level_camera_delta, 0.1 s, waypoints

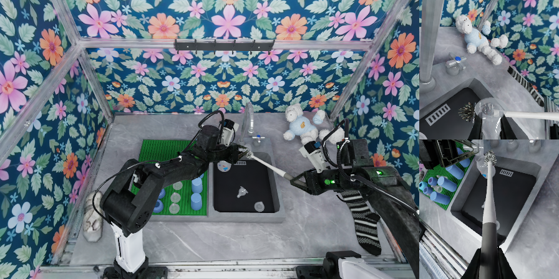R 282 634 355, -56 74 38, 80 38 46, 19. L 135 671 504, 86 33 39, 51 -54 -66, 18. Camera 856, 1 77 63, 100 -1 0

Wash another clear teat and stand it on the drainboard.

R493487516509498500481 L500499499501500501488
